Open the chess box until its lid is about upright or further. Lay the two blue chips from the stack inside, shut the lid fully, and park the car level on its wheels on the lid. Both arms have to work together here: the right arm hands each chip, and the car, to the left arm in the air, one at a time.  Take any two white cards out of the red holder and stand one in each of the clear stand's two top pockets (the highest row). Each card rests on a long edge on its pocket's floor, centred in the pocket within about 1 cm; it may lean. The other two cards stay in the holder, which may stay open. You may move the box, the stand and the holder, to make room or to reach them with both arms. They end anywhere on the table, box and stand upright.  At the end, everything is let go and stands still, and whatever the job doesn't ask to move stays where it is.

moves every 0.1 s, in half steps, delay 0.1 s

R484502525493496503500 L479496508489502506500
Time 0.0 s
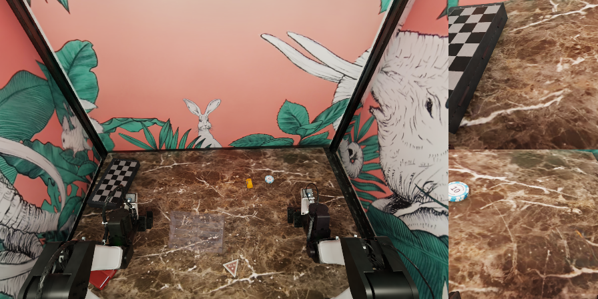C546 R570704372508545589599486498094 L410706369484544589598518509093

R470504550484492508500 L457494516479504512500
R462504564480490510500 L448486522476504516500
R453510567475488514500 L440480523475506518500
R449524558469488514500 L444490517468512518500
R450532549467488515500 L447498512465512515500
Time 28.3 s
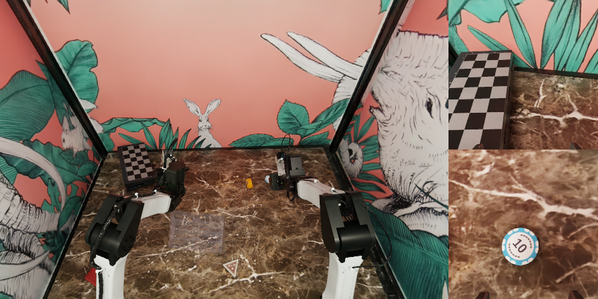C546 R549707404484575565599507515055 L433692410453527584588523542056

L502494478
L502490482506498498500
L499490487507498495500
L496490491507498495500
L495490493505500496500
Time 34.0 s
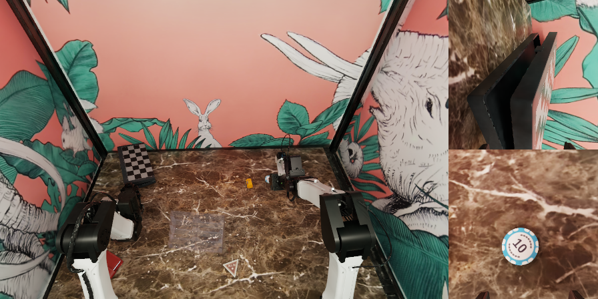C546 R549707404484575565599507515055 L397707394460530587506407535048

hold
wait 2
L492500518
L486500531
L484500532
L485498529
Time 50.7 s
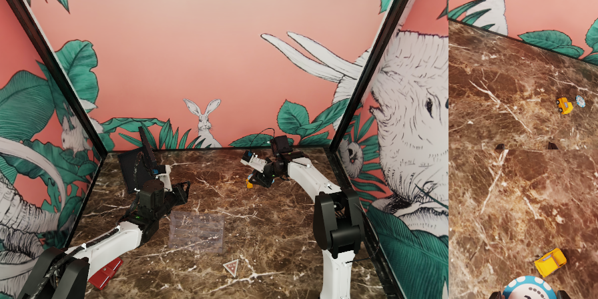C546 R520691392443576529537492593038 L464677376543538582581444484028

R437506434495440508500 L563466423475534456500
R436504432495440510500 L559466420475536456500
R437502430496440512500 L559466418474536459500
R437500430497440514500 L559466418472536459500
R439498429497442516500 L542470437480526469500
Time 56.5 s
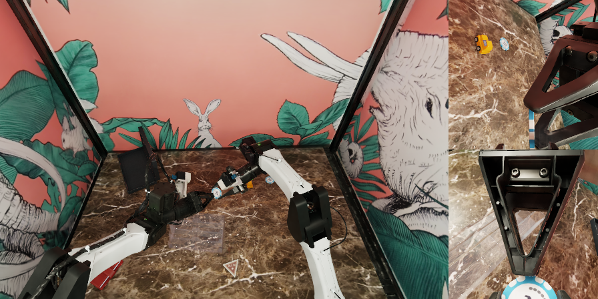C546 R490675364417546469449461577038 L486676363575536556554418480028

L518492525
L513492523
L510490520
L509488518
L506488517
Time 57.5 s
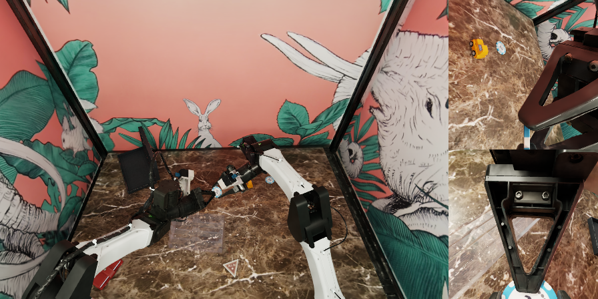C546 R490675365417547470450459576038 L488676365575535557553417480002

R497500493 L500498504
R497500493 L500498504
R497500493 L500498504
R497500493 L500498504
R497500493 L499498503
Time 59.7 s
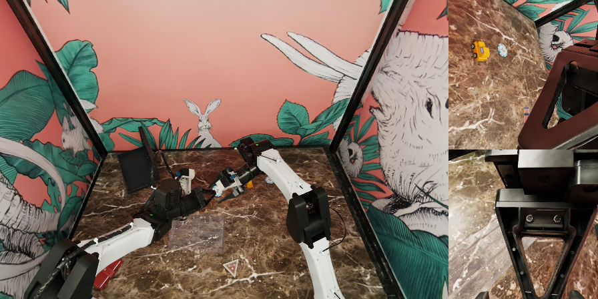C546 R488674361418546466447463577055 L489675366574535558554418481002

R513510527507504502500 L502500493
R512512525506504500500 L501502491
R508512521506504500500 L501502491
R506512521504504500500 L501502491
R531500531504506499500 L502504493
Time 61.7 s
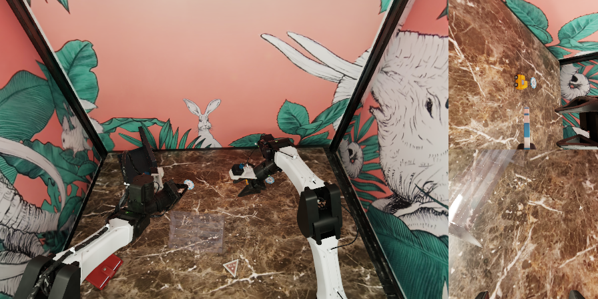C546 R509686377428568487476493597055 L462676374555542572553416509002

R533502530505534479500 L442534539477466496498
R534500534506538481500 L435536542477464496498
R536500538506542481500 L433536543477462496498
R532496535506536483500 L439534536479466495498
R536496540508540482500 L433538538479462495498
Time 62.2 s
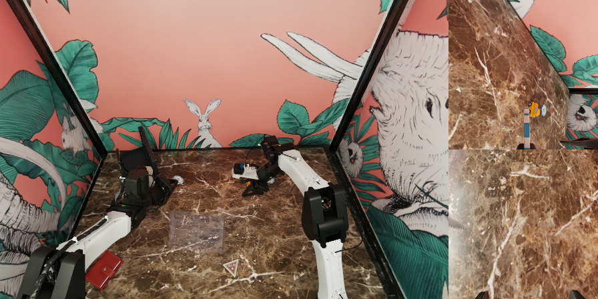C546 R514691380434575497496500600055 L450680383541548577547416527002

R539498541508542482500 L427540538476460494498
R534496534509538484500 L436536535479464495498
R536494540510540486500 L428538536479462495498
R538494543510544488500 L425540535478460493498
R534490538511540489500 L434538529481464494498
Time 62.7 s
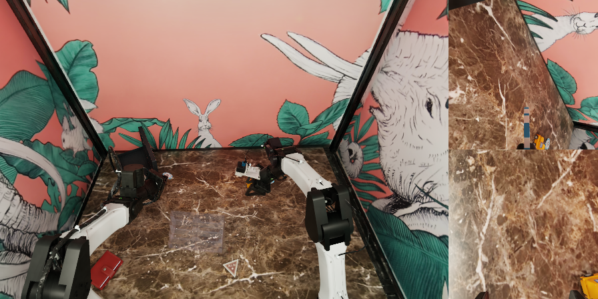C546 R518696384441580508516502599055 L439683390528554580538418542002

R537490542513542489500 L428542530479462495498
R538488543513546489500 L424544531478460493498
R535484540514540491500 L433540527481464494498
R535484542516544492500 L426544526481460494498
R539484545516546492500 L421548524478458493498
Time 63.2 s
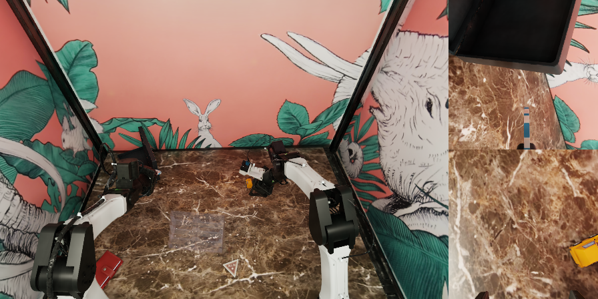C546 R523700387449584518538503593055 L427687397513559580527420554002

R535482540517542494500 L431542522481462494498
R537480546517544494500 L423544523481458494498
R541480546518548495500 L420548520481456494498
R536478544518542495500 L429546516483462494498
R539476545520546497500 L423550516481458494498
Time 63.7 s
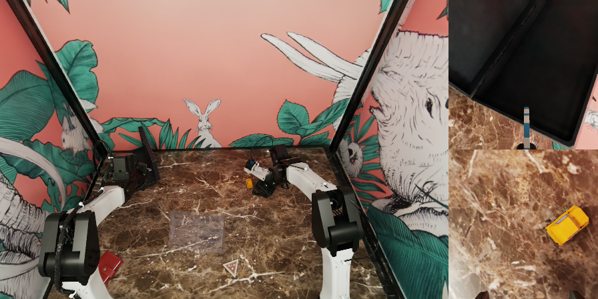C546 R529704390457586529558502581055 L414691404499563577512423563002

R539476547522548496500 L418550516481456494498
R535472542521542499500 L430546514483462496498
R540472549523548500500 L451540500484472497498
R545472551526552501500 L472536487486480497498
R550474552526558501500 L485530489489486498498
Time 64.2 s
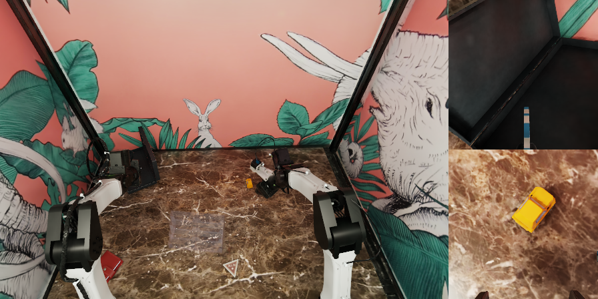C546 R534708393466586539575500566055 L404694408488567573499426567002

R552472553527562503500 L488528492489490500498
R539462552527548503500 L490526491489492500498
R538458550529546504500 L490526491489492500498
R537456548529542504500 L493524492491492499498
R538458543529542504500 L493518494494494500498
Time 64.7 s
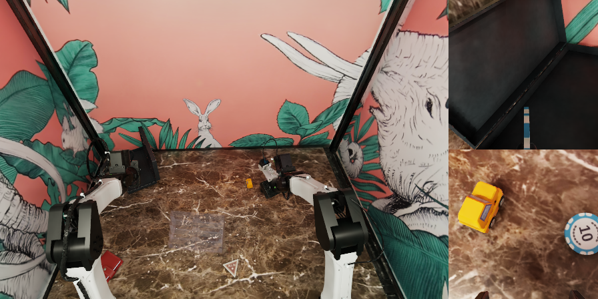C546 R539712397476584549590500544055 L403696407486569571497428570002

R530454540527534503500 L497508497
R528452539526530501500
R528450539526530501500
R529454538526530501500 L503496501
R531458535525532503500
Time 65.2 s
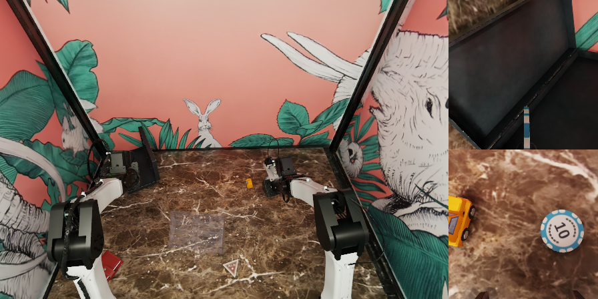C546 R542713399482582555595500531055 L403697407484570569496430571002

R531458535525532503500
R525454533524526502500
R520454531523520498500
R517454528521514499500
R516454524520512497500
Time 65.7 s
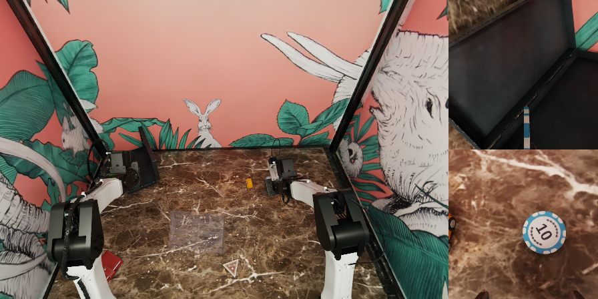C546 R544713401486580558598501522055 L403697407484570569496430571002

R515456522520510497500
R515456522520510497500
R510458522516508498500
R507466519513506499500
R504482511508504499500
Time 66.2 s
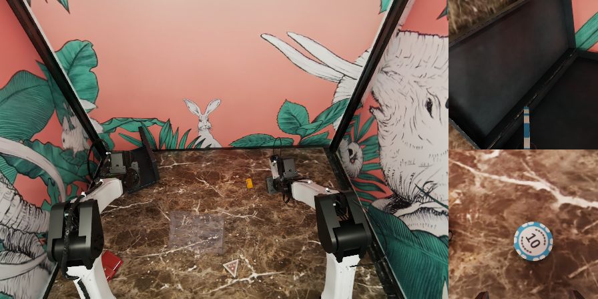C546 R546708403489576564598499518055 L403697407484570569496430571002

R502494506
hold
hold
R499502496
R497502497
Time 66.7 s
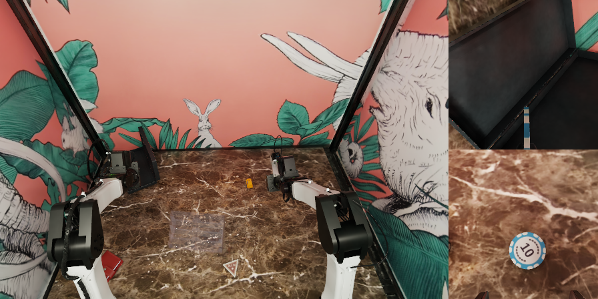C546 R546707404490574566599498517055 L403697407484570570496429570002

R497502497
R497502497
R499502496
R497502497
R499502498
R499502496
R499520515 L498520522
R499536530 L498540546
R501552547 L497556565
R500566556 L497574570
R500574556 L494578564
R501554542 L496554546
R501542532 L497548531
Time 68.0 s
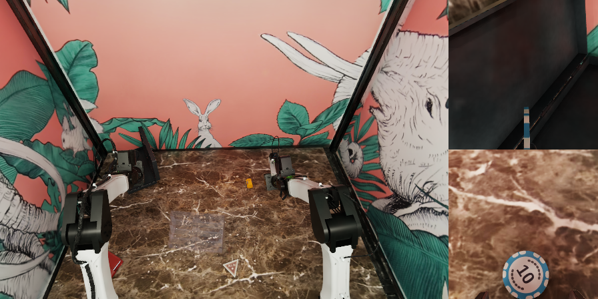C546 R546716411491576565599498516055 L402710418484571569496430571002

R502536523 L496546519
R503530520 L496536517502500499514
R502530516 L499530513500500500512
R503526514 L502520510499502498509
R503522514 L504512509
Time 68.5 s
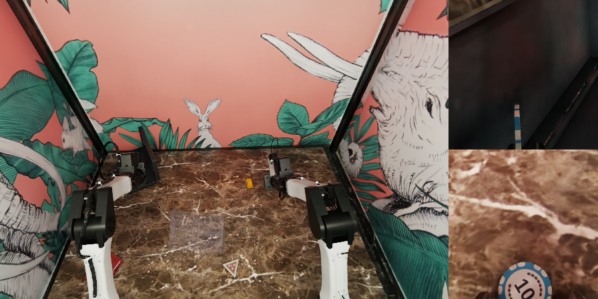C546 R546718412491575566599498516055 L402714420484570569496429570014

R502522512 L506518504
R502524512 L510522498
R504520509 L516518485
R501514504 L518516469
R500510500 L522488457496500500510
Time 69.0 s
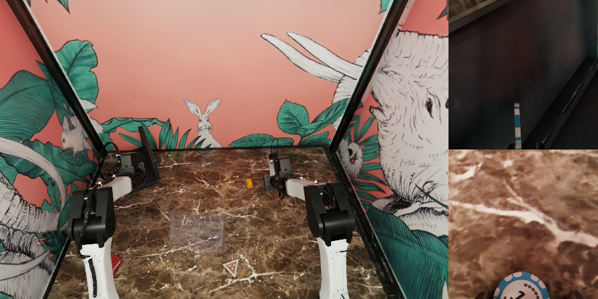C546 R546719414491574567599498516055 L402716418484570569496430571014

R499510496 L524448463500500500510
R498510494 L520416473506498500506
R500510494 L513432482
R500510494 L508460476
R500510494 L506488470491498499500
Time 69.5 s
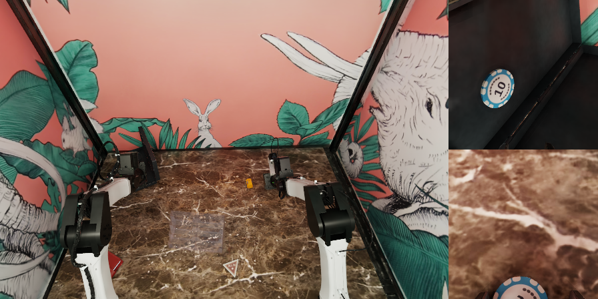C546 R546719415491574567599498516055 L405704415485567573497426567023

R500508494 L508494465489498498500
R500508494 L508486469491498499500
R500508494 L510480475
R500508494 L509482477
R500508494 L508488476
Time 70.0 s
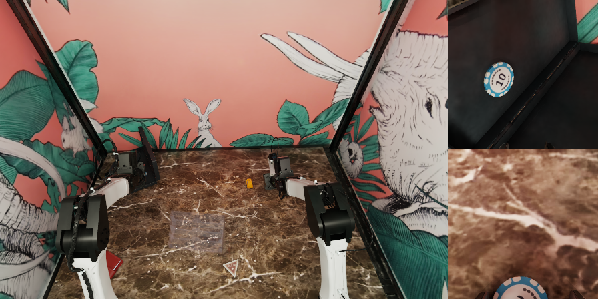C546 R546719415490574567599498516055 L406701412485568571497428569023

R500508494 L505492474494498500500
R500508494 L506490476496496500500
R500508494 L504494481
R500508494 L504496483
R500508494 L503500486
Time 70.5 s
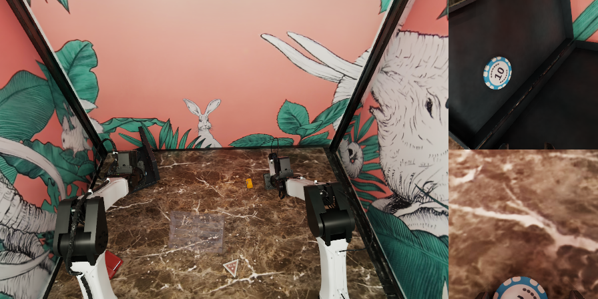C546 R546719415490574567599498516055 L407699410485568571496428569023

R500508494 L501502487494498500500
R500508496 L501502487
R500508496 L502500489
R500508496 L503498490
R500508496 L502496493
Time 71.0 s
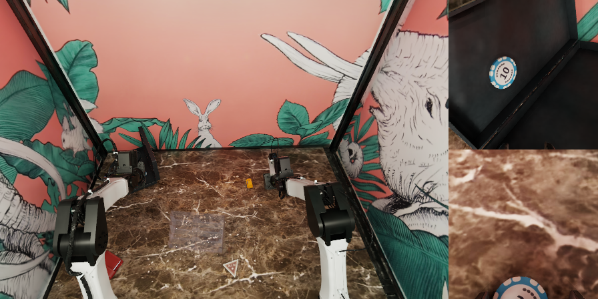C546 R546719415490574567599498516055 L407699409484570570496429570023

R500506496
R500506496
R500506496 L499506498
R500506496 L500504500
R499506496 L500504500
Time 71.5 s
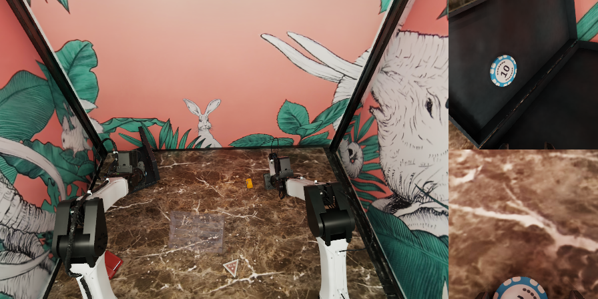C546 R546719415490574567599498516055 L407699408484570569496429571023

R499506498
R499504498
R499504498
R499504498
R499504498
R499504498
R499504498
R499504498
R499504498
R499504498
R499504498498500501488
R499502498498500501488
R501502497497500499482
R507500497499502496488
R510500498499502496494
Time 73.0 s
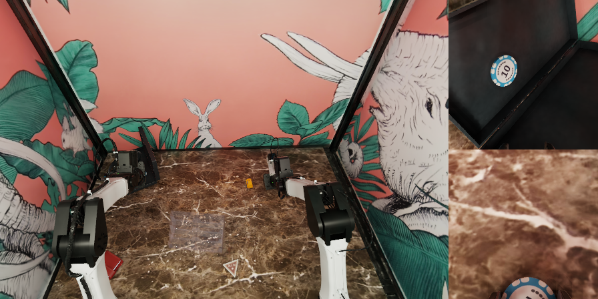C546 R545719414487574566598500519038 L407699408484570569496429571023

R510500498499504496495
R510500498499504496495
R510500498499504496505
R510500498
R510500498
R508500499
R508502499
R508480493
R508458488
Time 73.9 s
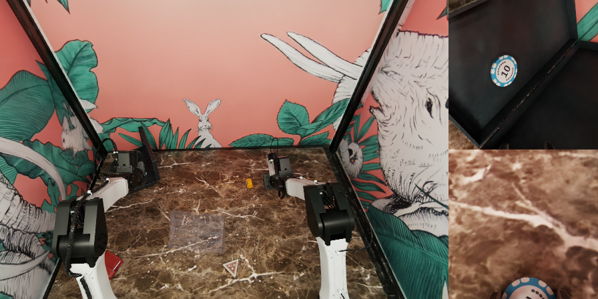C546 R545719414488574566598500518038 L407699408484570569496429571023

R513428467
R512400448
R505402462508498503500
R495406498517496506500
R488406535528496511500
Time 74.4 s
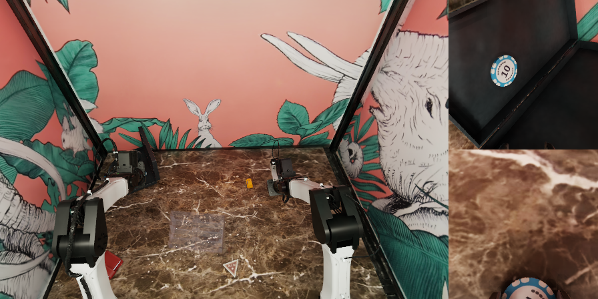C546 R549719402494583555599496516038 L407699408484570569496429571023

R483406545532496511500
R482404549533496513500
R482404549533496513500
R482406548532496511500
R483416545530496510500
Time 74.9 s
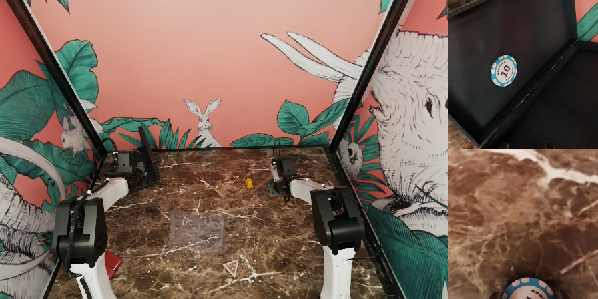C546 R549715402494582557599496516038 L407699408484570569496429571023

R483438541525496510500
R488464530517498506500
R493488515510498503500
R496500506
R499504503
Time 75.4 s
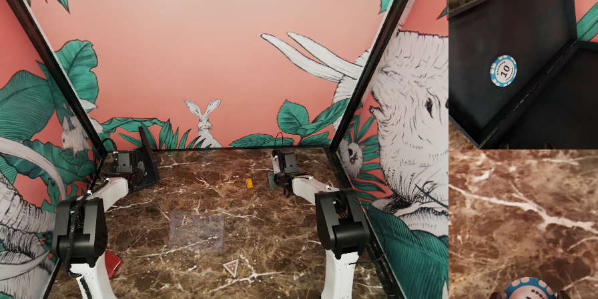C546 R547707408490575566598498517038 L407699408484570569496429571023

R499506498
R501508497
R500508496
R500508496
R500510496
R500508496
R500508496
R500508496
R481502490497484497500 L525490488504514500500
R462496484494470496500 L550478474506530500500
R445490478493456494500 L572464464509544501500
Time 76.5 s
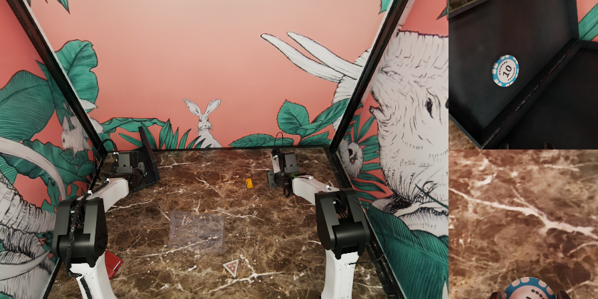C546 R546707407488575565598497521038 L409703406486572568498431572023

R438480477493448494500 L584428468518552502500
R427470476499442496500 L587404475527554503500
R422468474499440498500 L588406473529554504500
R422468470499440498500 L588420467527556505500
R422464470501440497500 L586428463526556505500
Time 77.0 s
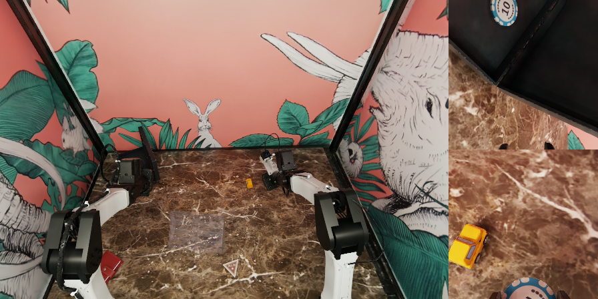C546 R537705403472577557586495550038 L424696398506567574519426565023

R422460470504440499500 L586428461526556505500
R423462465503438501500 L586424461527556505500
R424464463503438503500 L585424459529554504500
R425466460503438503500 L584426455531554503500
R424470458504440505500 L583428454532554505500
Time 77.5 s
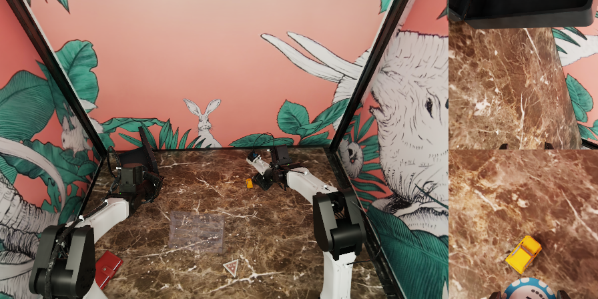C546 R525698399454576547564491576038 L438689389528560575538421549023

R423474454505440507500 L584428451534554504500
R422478453503440507500 L583426449536554504500
R424480452503438507500 L581426448536554504500
R425480454504440509500 L578426447537554503500
R427486449504440509500 L577428445537552503500
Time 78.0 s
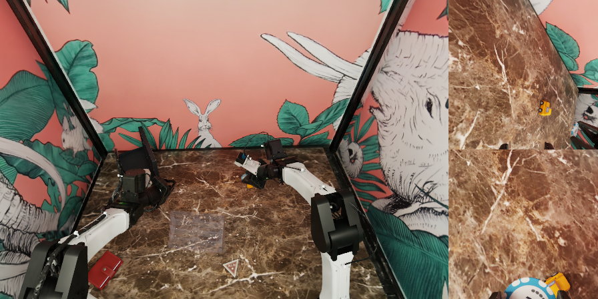C546 R513690394438571534535485593038 L452682379549551571551417525023

R427490444502440512500 L578430440539552502500
R427488444503440514500 L577430439539552502500
R427486444504442516500 L575430437541552501500
R429484443505442518500 L572430436541552501500
R430480441505444519500 L551442453534538500500
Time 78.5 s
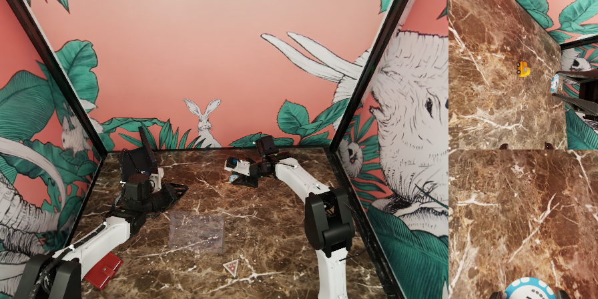C546 R502686387426565517504478597038 L465676369567542561555417496023

R432478440505444519500 L531452469525526499500
R432478438506446521500 L513460484518514497500
R433476438507446523500 L508464488516510496500
R439480440505450524500 L507466489514508497500
R447482445502456523500 L507466489514508497500
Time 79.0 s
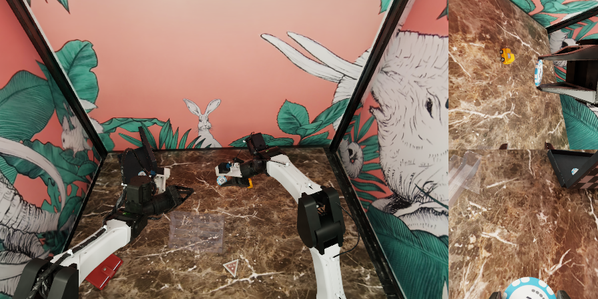C546 R491680380416555500477465591038 L468674366572538558554417487023

R456486451500462522500 L505470492512506498500
R469494458495472515500 L505478496508504499500
R473496463492476514500 L502492499
R475498467492480512500
R475498469492482512500
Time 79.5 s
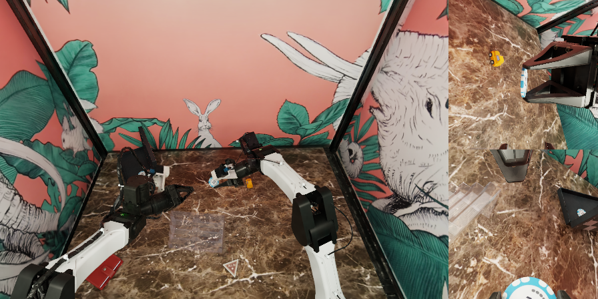C546 R486676377413548490466456583038 L469670365574534558553418481023

R475498467491482510500
R475498469491482510500
R476498471491482510500
R480500469491484510500
R483504472488486507500
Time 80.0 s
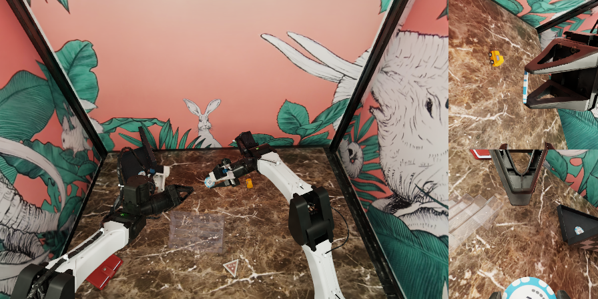C546 R482674375412544485462451579038 L469670365574534558553418481023

R488506475487490505500
R490508478486492503500
R492510479484494502500
R492512479484494502500
R492510479484494502500
